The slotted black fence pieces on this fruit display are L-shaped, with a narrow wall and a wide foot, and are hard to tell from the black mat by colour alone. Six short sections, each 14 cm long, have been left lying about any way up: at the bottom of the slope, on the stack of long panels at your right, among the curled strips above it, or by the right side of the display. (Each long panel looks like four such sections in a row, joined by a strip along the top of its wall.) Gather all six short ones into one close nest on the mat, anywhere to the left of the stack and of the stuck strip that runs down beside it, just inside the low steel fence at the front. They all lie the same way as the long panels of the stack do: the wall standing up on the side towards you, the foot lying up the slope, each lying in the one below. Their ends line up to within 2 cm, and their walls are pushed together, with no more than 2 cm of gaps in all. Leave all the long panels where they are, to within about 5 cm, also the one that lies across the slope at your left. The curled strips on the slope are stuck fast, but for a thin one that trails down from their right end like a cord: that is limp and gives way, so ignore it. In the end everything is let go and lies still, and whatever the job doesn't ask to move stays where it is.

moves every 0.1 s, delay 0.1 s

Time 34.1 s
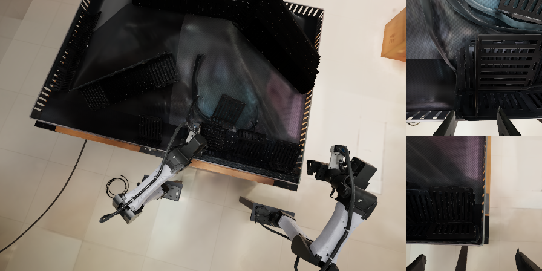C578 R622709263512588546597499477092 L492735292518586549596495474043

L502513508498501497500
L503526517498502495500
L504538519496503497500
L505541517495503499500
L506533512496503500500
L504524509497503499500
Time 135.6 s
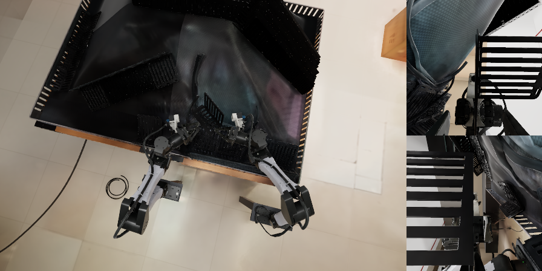C578 R514720304406506534503600492004 L497720308582502557497400508054

R500497499 L500498500
R499498499
R499498499
R499497499
R499497499
R499498499
R500498499
R499498499
R499498499
R500498499 L504501504
R500498499 L508501507
R500498499 L511502510500500499500
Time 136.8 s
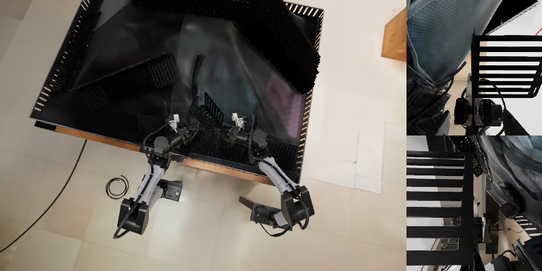C578 R514720304406506534503600492004 L497719308582501557497400507054

R500498500 L513502510
L514503510
L514503511
L514503511
L514503511499499498500
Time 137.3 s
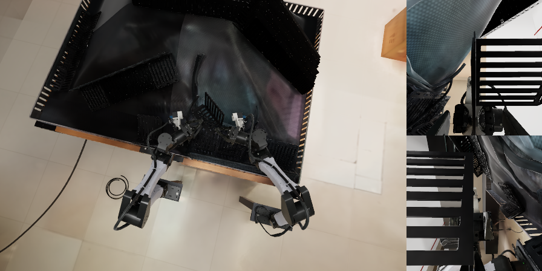C578 R514720304406506534503600492004 L502720312583501556497400506054

L509503508
L505503504
L503503502498499499460
L503502501498500499460
L504502501498500499466
